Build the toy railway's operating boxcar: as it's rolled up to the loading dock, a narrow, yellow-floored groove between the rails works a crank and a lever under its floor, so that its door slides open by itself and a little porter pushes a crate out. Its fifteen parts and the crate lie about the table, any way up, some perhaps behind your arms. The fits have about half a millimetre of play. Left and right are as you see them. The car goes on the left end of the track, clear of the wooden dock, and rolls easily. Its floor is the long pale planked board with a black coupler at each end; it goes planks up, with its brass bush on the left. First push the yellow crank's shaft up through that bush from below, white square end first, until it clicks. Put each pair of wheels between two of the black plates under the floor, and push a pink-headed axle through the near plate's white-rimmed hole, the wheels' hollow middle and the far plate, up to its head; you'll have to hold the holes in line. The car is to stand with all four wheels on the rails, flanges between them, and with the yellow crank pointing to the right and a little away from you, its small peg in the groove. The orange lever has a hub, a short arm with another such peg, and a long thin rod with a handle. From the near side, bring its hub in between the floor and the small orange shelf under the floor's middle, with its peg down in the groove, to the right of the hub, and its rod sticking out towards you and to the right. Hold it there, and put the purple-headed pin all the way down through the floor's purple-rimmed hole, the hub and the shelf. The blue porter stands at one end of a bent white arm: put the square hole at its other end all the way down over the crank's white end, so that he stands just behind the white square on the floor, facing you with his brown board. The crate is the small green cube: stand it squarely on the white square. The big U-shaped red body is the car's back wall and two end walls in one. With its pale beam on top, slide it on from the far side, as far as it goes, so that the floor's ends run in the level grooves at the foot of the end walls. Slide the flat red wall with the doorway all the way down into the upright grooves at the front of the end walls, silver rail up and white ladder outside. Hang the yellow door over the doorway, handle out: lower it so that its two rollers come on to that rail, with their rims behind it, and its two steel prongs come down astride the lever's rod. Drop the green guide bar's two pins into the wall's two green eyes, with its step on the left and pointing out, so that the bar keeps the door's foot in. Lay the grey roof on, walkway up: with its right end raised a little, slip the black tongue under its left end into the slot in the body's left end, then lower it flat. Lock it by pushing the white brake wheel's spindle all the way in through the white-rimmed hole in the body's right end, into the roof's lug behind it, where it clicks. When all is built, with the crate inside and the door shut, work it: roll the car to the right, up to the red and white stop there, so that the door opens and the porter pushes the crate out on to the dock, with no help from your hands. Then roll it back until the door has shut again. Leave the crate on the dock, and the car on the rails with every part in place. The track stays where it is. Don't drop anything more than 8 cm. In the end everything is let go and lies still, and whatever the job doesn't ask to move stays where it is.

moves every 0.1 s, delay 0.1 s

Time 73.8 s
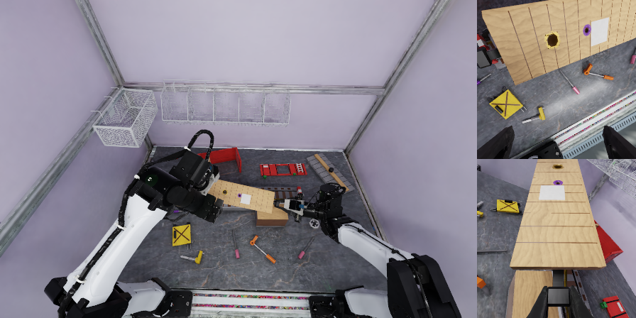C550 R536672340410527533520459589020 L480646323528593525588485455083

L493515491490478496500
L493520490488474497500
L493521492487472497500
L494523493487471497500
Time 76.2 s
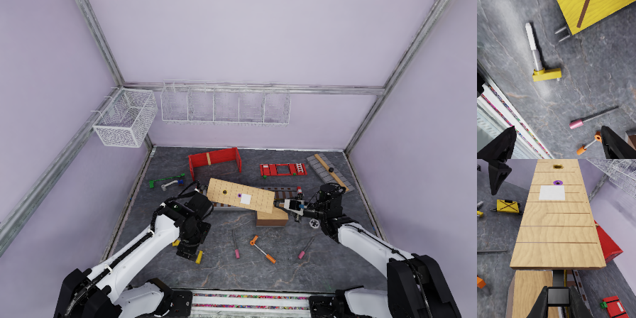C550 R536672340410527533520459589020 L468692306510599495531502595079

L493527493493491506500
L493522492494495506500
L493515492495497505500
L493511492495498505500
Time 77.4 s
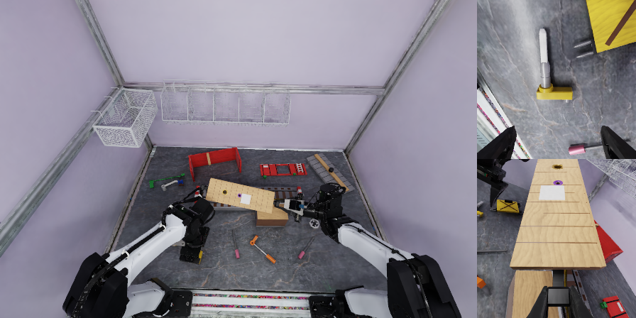C550 R536672340410527533520459589020 L466701304506599489520510597079

L498500498
hold
hold
hold
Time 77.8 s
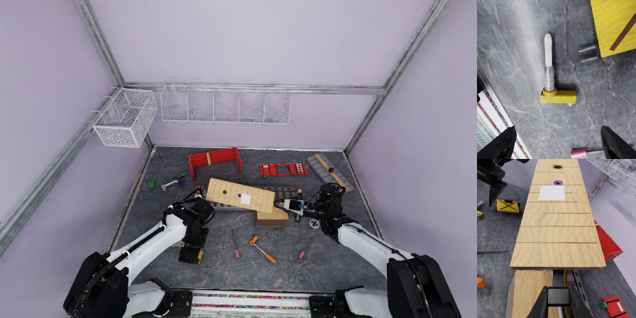C550 R536672340410527533520459589020 L465701304504599488520511597079

hold
L504511504503501497500
L507521508505501495500
L507529506504501495500
L509529506504502495500
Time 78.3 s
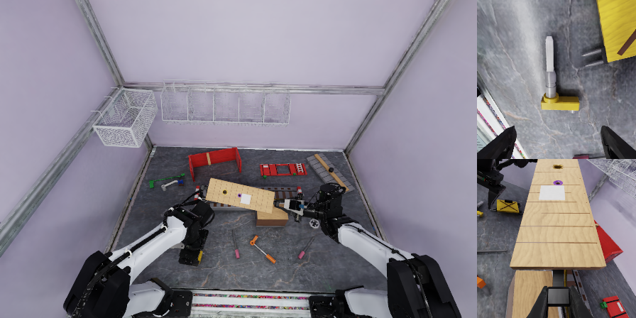C550 R536672340410527533520459589020 L465705303504599488520511597079

L508523503503502496500
L506518500501502497500
L507510501501501497500
L507505503501501497500
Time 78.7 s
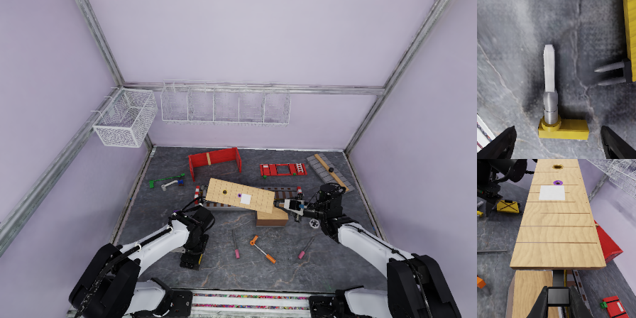C550 R536672340410527533520459589020 L464712301504599487520512597079

L507502503502501497500
L506501503501501497500
L506501502501501497500
L505500502501501497500
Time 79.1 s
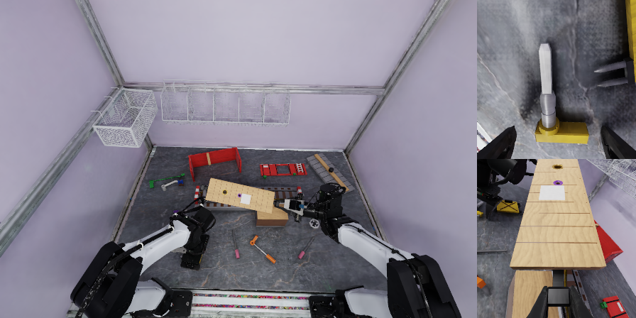C550 R536672340410527533520459589020 L465713302504599487521512597079

L505500501501501497500
L503500500
L502500500
hold
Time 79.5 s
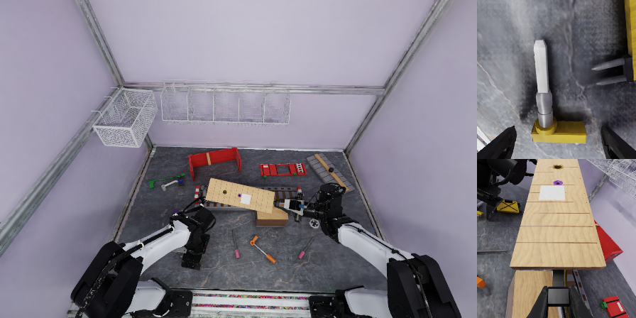C550 R536672340410527533520459589020 L466713302505599488521511597079

hold
hold
hold
hold
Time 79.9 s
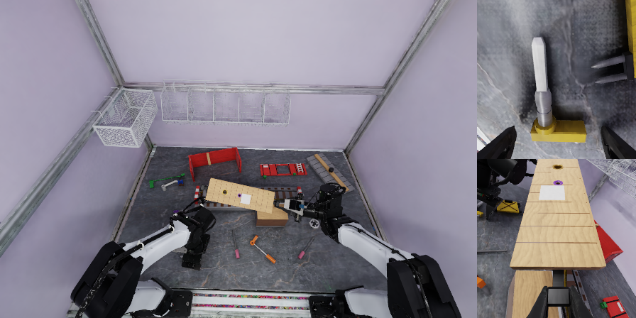C550 R536672340410528533520459589020 L466714302506599488521511597079

L500499500500500500460
L500499500500499500460
L500499500500499500460
L500499500500499500460
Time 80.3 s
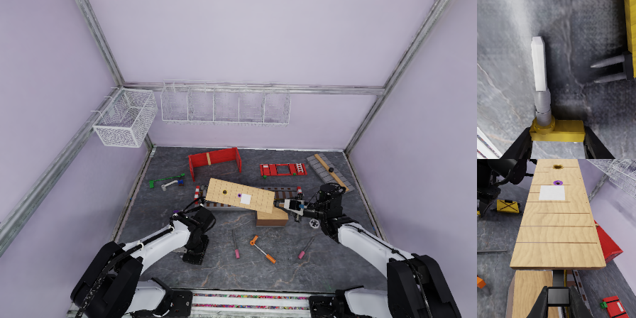C550 R536672340410528533520459589020 L466713302506599488522510597045

L500500500500500500460
L500500500500500500460
L497488495498499502490
L495475491496499503490
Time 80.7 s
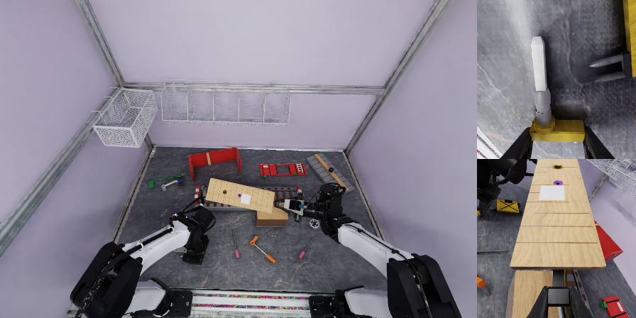C550 R536672340410528533520459589020 L466713302506599488522510597045

L497471496498499502490
L502473504501499500490
L501484503
L500492500
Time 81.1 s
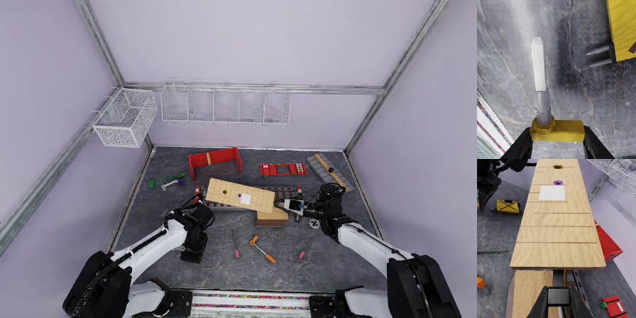C550 R536672340410528533520459589020 L466706302506599488522510597045

L500495500
L501496501
L501496503
L502496503
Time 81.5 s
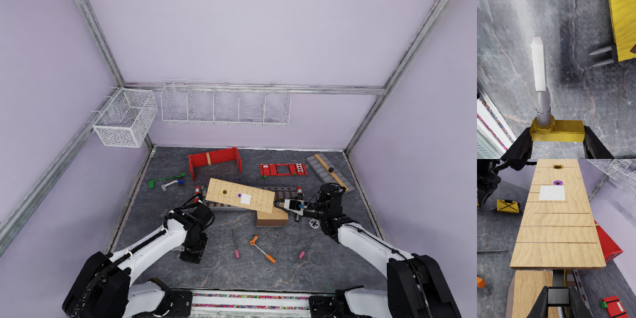C550 R536672340410528533520459589020 L466706301505599487522511597045

L502496503
L501498502
hold
hold
